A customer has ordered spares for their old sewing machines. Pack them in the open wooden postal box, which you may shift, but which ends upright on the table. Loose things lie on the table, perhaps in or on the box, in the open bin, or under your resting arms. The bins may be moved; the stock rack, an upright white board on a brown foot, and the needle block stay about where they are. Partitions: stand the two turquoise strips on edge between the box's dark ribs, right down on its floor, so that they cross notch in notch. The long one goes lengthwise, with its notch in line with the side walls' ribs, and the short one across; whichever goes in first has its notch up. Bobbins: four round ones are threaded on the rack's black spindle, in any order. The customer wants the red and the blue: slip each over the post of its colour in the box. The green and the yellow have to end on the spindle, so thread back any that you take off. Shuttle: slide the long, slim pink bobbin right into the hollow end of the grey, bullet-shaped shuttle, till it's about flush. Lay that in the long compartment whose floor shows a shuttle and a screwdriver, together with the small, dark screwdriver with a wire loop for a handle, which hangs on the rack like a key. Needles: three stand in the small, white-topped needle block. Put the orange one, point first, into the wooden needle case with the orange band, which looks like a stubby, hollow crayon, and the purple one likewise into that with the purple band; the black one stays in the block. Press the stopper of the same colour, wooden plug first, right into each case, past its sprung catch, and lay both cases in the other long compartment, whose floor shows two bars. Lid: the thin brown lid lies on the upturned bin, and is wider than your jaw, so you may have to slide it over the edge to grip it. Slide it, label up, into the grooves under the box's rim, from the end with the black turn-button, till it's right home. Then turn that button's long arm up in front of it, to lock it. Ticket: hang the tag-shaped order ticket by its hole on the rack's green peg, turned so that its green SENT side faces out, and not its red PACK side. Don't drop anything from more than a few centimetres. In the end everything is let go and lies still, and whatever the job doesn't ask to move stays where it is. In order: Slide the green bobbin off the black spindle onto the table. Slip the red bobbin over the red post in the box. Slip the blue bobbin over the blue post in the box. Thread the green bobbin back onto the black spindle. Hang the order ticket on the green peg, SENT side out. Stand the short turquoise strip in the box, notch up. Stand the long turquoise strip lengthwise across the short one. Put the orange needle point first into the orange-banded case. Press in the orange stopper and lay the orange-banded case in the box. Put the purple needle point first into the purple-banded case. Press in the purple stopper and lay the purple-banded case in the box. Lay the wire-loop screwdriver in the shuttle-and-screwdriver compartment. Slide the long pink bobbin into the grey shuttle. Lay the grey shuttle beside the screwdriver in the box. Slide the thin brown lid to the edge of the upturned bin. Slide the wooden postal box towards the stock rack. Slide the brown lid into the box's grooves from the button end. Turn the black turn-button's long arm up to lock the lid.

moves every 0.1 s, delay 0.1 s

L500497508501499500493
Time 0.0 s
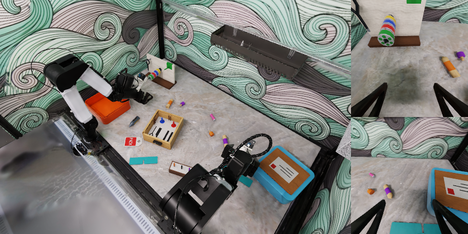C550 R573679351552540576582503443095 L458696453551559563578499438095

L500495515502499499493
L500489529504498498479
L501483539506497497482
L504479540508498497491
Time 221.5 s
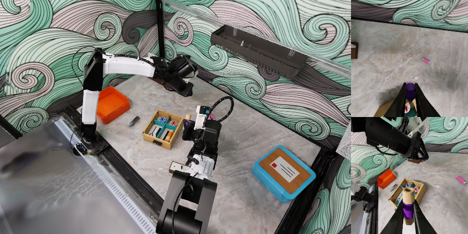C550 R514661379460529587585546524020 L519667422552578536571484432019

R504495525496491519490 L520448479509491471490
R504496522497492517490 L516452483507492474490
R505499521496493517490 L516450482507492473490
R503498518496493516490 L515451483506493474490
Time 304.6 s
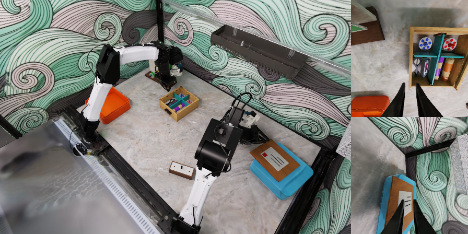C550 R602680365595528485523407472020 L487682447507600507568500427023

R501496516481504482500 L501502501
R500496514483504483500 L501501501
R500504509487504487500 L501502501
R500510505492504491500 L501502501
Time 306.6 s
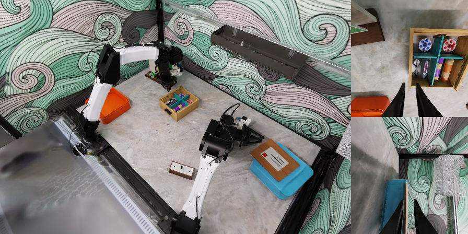C550 R602689372598500479501400501022 L487682447507599507568500427023

hold
R501498500
R501498501
hold
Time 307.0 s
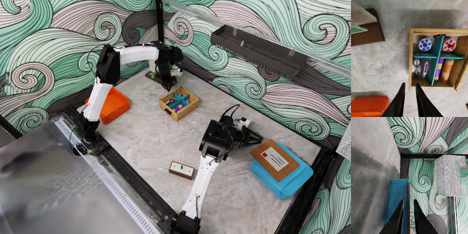C550 R602690372598500478501400501022 L487682447507599507568500427023

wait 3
R506501497
R512501495
R517501494
R520501494
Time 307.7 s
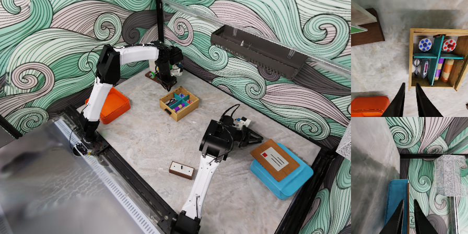C550 R602690372598500478500400501022 L487682447507599507568500427023

R516502496
R514502498
R512502500
R512502500
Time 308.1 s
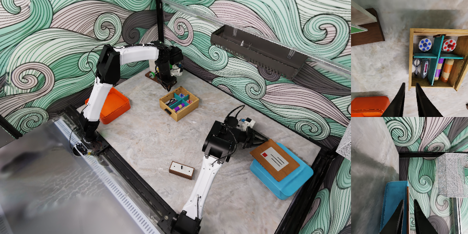C550 R607689370597500477500400499022 L487682447507599507568500427023

R512502499
R512503498
R512503499
R512503499
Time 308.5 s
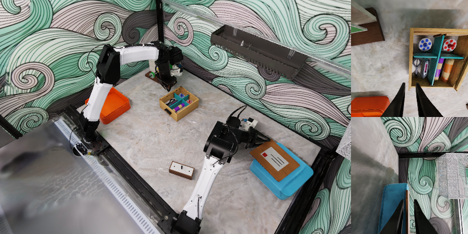C550 R609689370597500477500400498022 L487683447507600507568500427023

R510503499498498501500
R507504499497498502500
R505504500497498502500
R504504500497499502500
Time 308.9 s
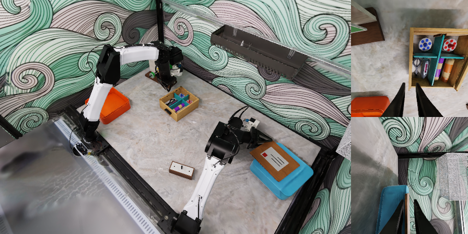C550 R611689369597500478500400498022 L487683447507600507568500427023

R503504500
R503503500
R503502500
R503501500
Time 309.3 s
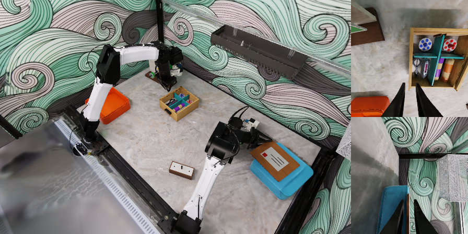C550 R611690369598501478501400500022 L487683447507600507568500427023

hold
hold
hold
hold
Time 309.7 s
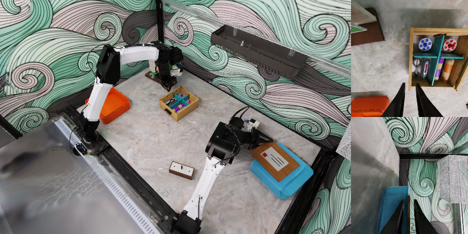C550 R612690369598501478501400501022 L487683447507600507568500427023

hold
R499500500500500499478
R499500500500500499478
R500500500500500500493
hold
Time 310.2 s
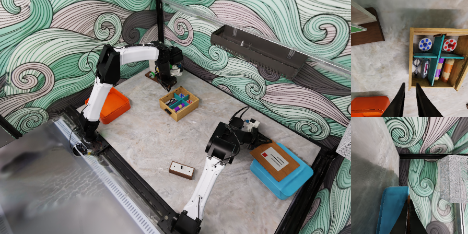C550 R612690369598501478501400501004 L487683447507600507568500427023

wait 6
R500491499
R500482499
R493471502500498500497
R487461504500496500497
R475454507502493499497
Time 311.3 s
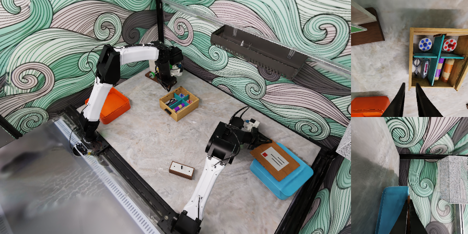C550 R612688369598502479503400503004 L487683447507600507568500427023

R466453511503490498497
R462460513503488499497
R459469513502487499497
R459474511502486499497
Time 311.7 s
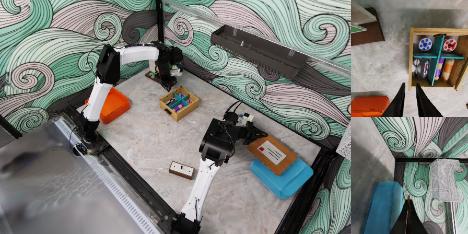C550 R601678372599502490502400502004 L487683447507600507568500427023

R457476510502486499497
R468477508503489498497
R468477509505489498497
R465479508506488498497
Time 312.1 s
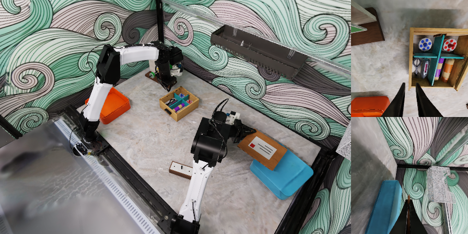C550 R590677376600503503503400505004 L487683447507600507568500427023

R457482508505487498497
R465481508506489498497
R465480509507489498497
R464481507506489498497
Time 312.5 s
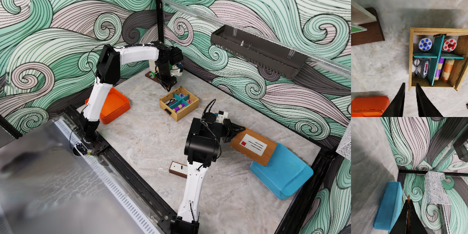C550 R578677379599504516503400506004 L487683447507600507568500427023

R458482507506487499497
R467481506506489499497
R466481507506489499497
R464481507507489499497
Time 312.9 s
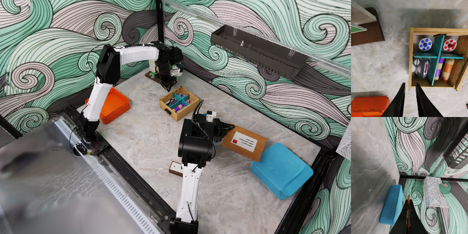C550 R567676382596504528502400506004 L487683447507600507568500427023

R458484507506487499497
R466483506506489499497
R465483506506489499497
R464482506507489499497
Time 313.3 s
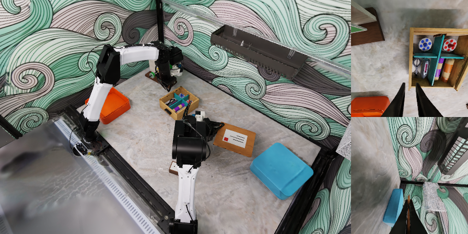C550 R555676385592504540502400506004 L487683447507600507568500427023

R458482506506487500497
R466482505506489500497
R466482505506489500497
R465483505506489500497
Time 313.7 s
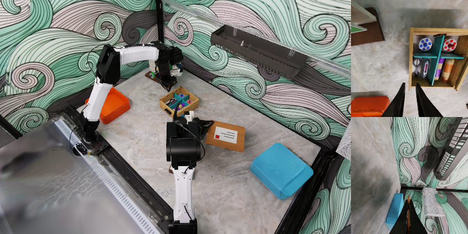C550 R545676387587504550502400505004 L487683447507600507568500427023

R459485506505487500497
R466485504505490500497
R466483505506489500497
R465483505506489501497
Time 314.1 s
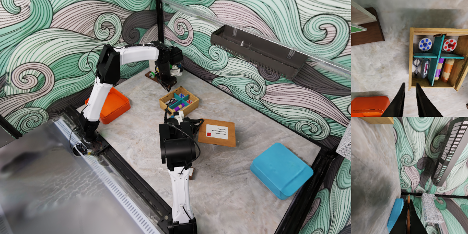C550 R532676391579504561501400506004 L487683447507600507568500427023

R459483506506487501497
R466483504506489501497
R466483505505489501497
R465483505505489501497
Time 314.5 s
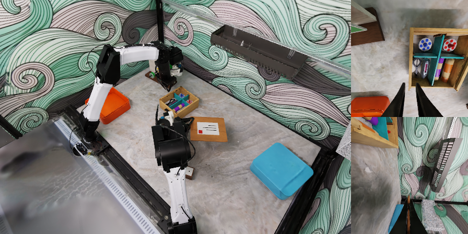C550 R521676393571505570501400506004 L487683447507600507568500427023

R458484507505487501497
R465483506505489501497
R464483508505488501497
R463483509505488501497
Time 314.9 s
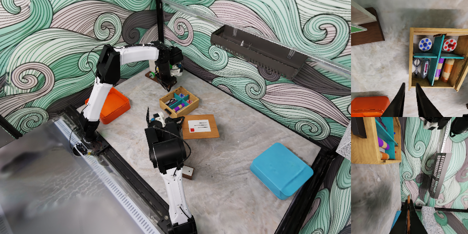C550 R510676395562505578501400506004 L487683447507600507568500427023

R457483511505486501497
R464484509505489501497
R463487509504488501497
R462490510503488500497
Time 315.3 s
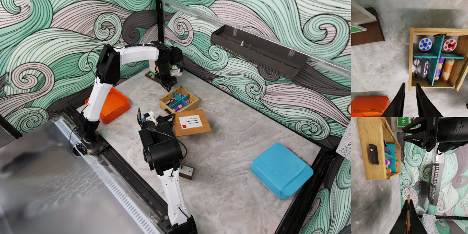C550 R500674397553503584501400503004 L487683447507600507568500427023

R456492511502486500497
R463494509501488499497
R463497508500488499497
R462498509500488499497
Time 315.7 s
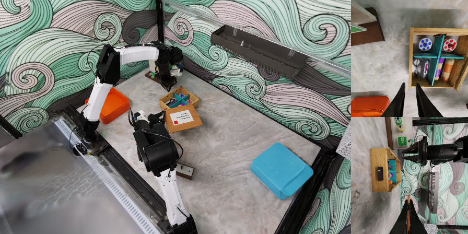C550 R488673401542503591502400502004 L487683447507600507568500427023

R455497511501486499497
R462497508501488499497
R462500507501487499497
R461502508501487499497
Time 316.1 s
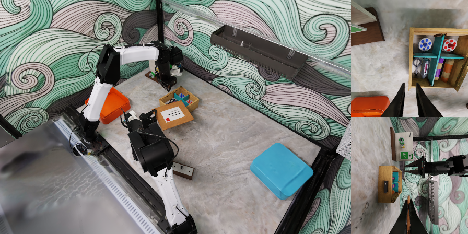C550 R476673403530503595502400502004 L487683447507600507568500427023

R455504510501486499497
R463501507501488499497
R464505506502489499497
R466508507502489499497
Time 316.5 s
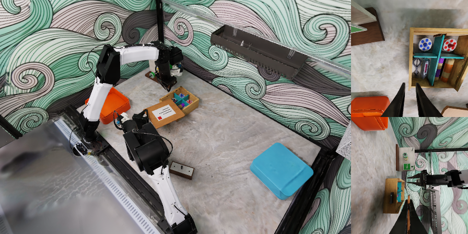C550 R465676406519504598502400504004 L487683447507600507568500427023

R464510508503489499497
R465509506503489500497
R470504505504491501497
R479496505505493501497
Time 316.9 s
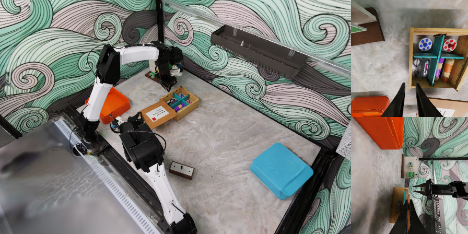C550 R457684408511506599500400506004 L487683447507600507568500427023

R489495505506496501497
R497494505506497502497
R500494505506498502497
R501493505506499502497
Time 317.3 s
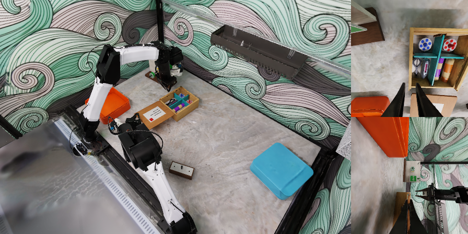C550 R454687409506507600500400507004 L487683447507600507568500427023

R502491506507500502497
R504490506507500502497
R504491506506500502497
R504490505506500501497
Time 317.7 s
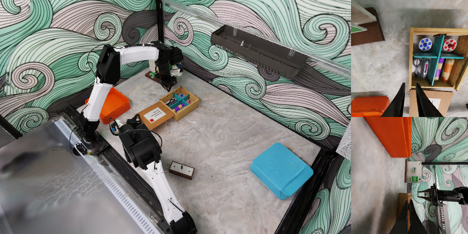C550 R454690410505507600500400507004 L487683447507600507568500427023

R502488504506500502497
R501486503507500502497
R500485502507500502497
R500484502506500502497
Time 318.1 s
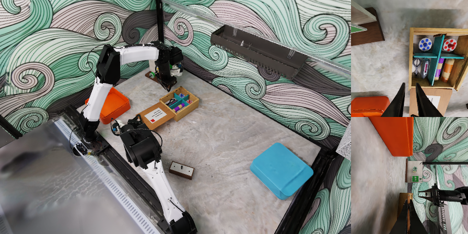C550 R455691411506507600500400507004 L487683447507600507568500427023

R500485502506500501497
R500485502506500501497
R500486502506500501497
R500489502504500501497
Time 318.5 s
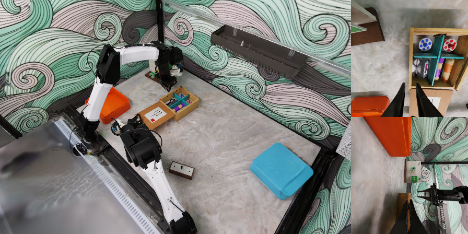C550 R455689411505503600501400503004 L487683447507600507568500427024

R501494501
R501498500
hold
hold
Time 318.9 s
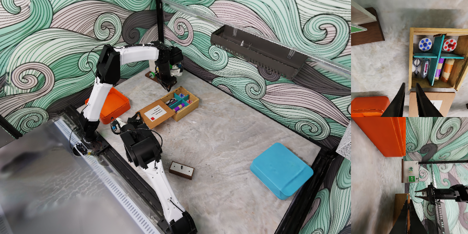C550 R455687412506501600501400501004 L487683447507600507568500427024

hold
R501503500
R502505501500500499497
R502508501
R502511501501500498497
R501510501
R501509501
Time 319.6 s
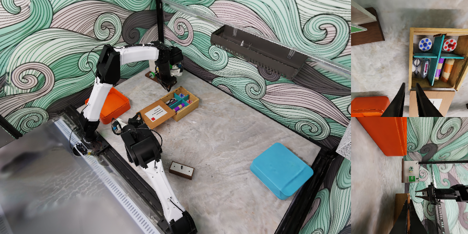C550 R456690412505501600500400501004 L487683447507600507568500427024

R500506501
R500504501
R500504501
R500503500
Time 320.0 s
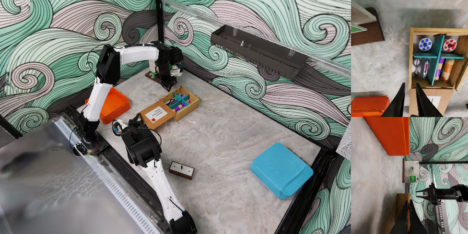C550 R456691412505500600499400500004 L487683447507600507568500427024

R500502500
R500503500
R500503501
R500503501
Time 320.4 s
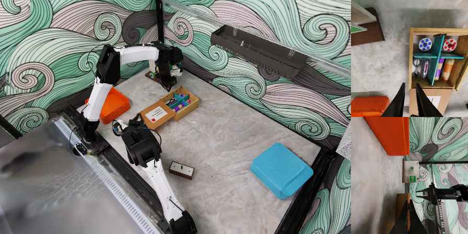C550 R456691412505500600499400500004 L487683447507600507568500427024

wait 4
R502501501
R503501502
R505502503
R507502505
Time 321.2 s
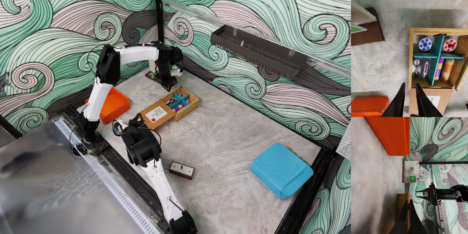C550 R456691412505500600499400500004 L487683447507600507568500427024

R509502505
R508502506
R509502507
R510502509
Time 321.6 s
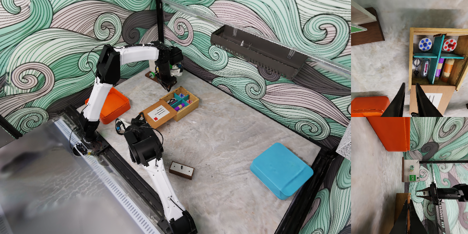C550 R459691415506499600499400499004 L487683447507600507568500427024

R511502510
R512502511
R513502512
R515502514
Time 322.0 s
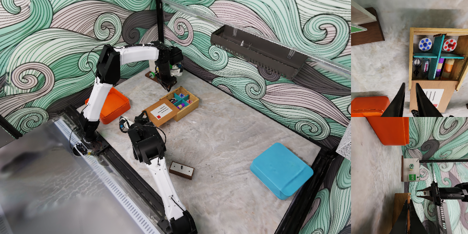C550 R463691418505499600499400499004 L487683447507600507568500427024

R517502516499499499497
R518502517
R518502517
R518502517
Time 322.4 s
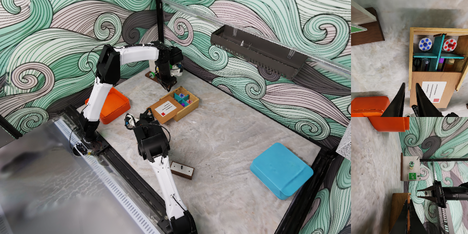C550 R469691423505498600499400499004 L487683447507600507568500427024

R517502517
R517501516
R512501512
R511501510
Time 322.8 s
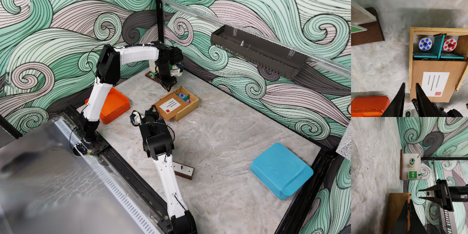C550 R475691428505499600498400499004 L487683447507600507568500427024

R509501509
R509502509
R509502509
R509502508
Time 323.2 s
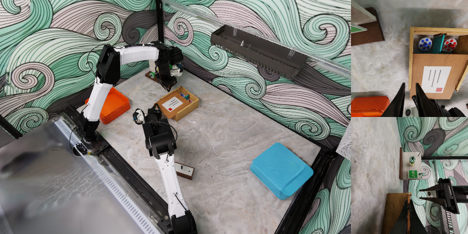C550 R477691431505499600498400499004 L487683447507600507568500427024

R508502508
R508502507
R508502507
R506502505
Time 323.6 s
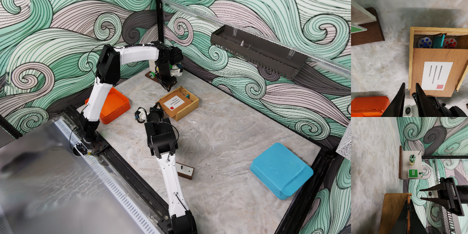C550 R479691433505499600498400499004 L487683447507600507568500427024

R504502504
R502502502
R502502502
R502502502
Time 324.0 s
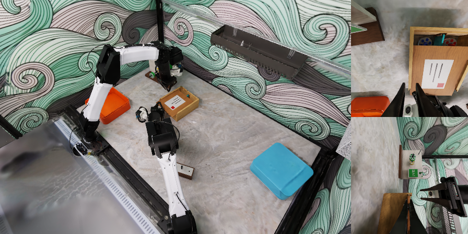C550 R480691433505499600498400499004 L487683447507600507568500427024

R502502501
R501502501
R500502500
R500502500
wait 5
R499502500499501500514
R499502500499500500512
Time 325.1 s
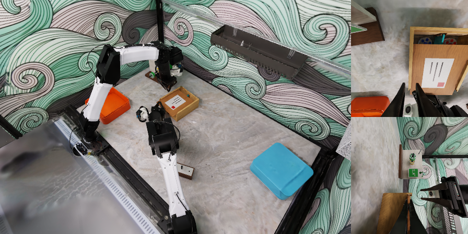C550 R480691434505499600499400499006 L487683447507600507568500427024

R500501500500500500509
R499498500
R499497500
R499497500
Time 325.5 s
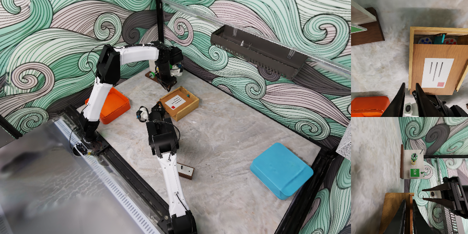C550 R480692434505501600499400501015 L487683447507600507568500427024

R499497500
R499497500
R499498499
R499498499
R497496491
R496495483502499500500
R497496472
R497492465
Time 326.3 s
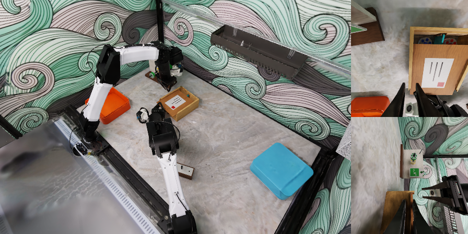C550 R481692431504498600499400498015 L487683447507600507568500427024

R500482462
R503473461
R504469468
R506462469 L498497493
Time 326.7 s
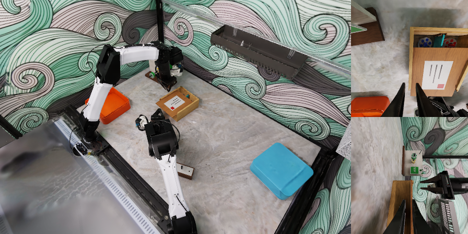C550 R481692420503502600498400502015 L487683447507600507568500427024

R506459467504501502500 L496495487
R507460460503501501500 L494493482
R504466472504501502500 L497487486
R505469471504501502500 L498482481503499496516
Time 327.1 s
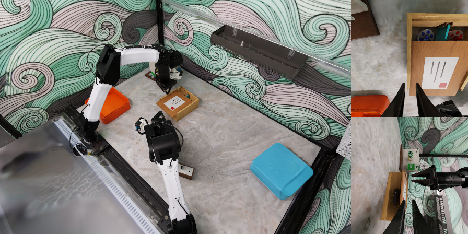C550 R484683409504502600498400502015 L485685443504600504567501426024

R506474466503501501500 L497483475504499495516
R509477456 L493487466503499496508
R508472457503500501500 L494487462503499496515
R507470461504500502500 L495488462503498495515
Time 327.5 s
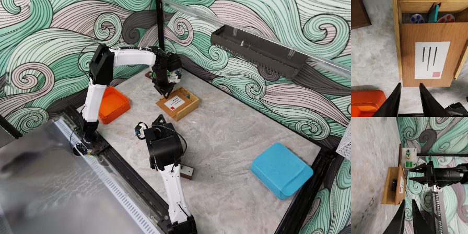C550 R485680399504503600497400503015 L484684434505600504566500425042

R507473464504501502500 L494490463503498495508
R506478469503501502500 L494496463503497495500
R505482474503501501500 L495501464504497495500
R504486482 L497501477503497496500
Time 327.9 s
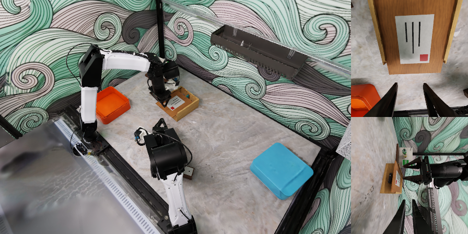C550 R487674388504501600498400501015 L480684418507600505564500423053

R503489488 L500507487503496496500
R502491492 L502511495503496496500
R502492493 L500515496503496496500
R502492493 L501508499503497497500
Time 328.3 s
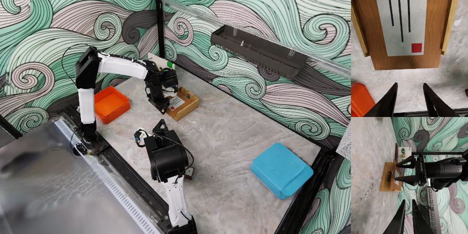C550 R488673387504500600498400500015 L479690413506600505565500424053

R502492493 L505505501503498496500
R501493495 L506503504503498496500
R500496497 L503506504503498498500
L501507503
